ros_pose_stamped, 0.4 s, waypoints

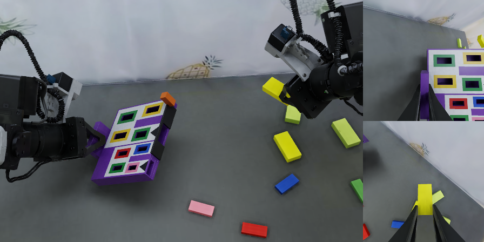R 351 -196 126, 49 33 -81, 66 -74 11, 27. L 319 152 57, 38 -65 -66, -29 -76 58, 12. Camera -183 35 808, 58 -4 -81, -7 -100 0
right_pose: {position: {x: 0.3508, y: -0.1963, z: 0.1261}, orientation: {x: -0.882, y: -0.354, z: -0.305, w: 0.062}}
right_gripper: {position: 0.0273}
left_pose: {position: {x: 0.3192, y: 0.1524, z: 0.0575}, orientation: {x: 0.908, y: -0.071, z: 0.237, w: 0.338}}
left_gripper: {position: 0.0120}

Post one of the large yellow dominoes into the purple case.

right_pose: {position: {x: 0.2585, y: -0.0589, z: 0.1714}, orientation: {x: -0.842, y: -0.476, z: -0.254, w: 0.006}}
right_gripper: {position: 0.0000}
left_gripper: {position: 0.0000}
